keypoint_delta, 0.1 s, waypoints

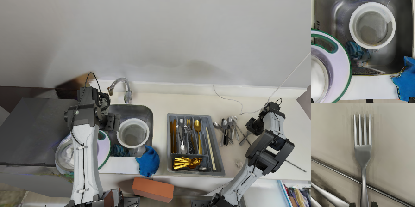R 596 802 440, 19 97 16, 69 -1 -72, 16. L -193 584 350, 2 90 43, 100 -1 -3, 92. Camera 877, 2 78 63, 100 -3 0

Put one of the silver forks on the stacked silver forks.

R503513501496501494491502502 L500500500500499500500499500
